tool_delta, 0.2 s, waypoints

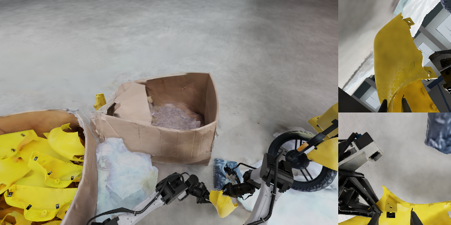R 339 1055 291, -60 80 6, 80 60 -7, 32. L 274 1080 254, 90 21 -38, 39 -76 51, 14. Camera 1194, 0 74 68, 100 0 0

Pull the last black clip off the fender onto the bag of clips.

R486496515502496504501 L500500500500500500486
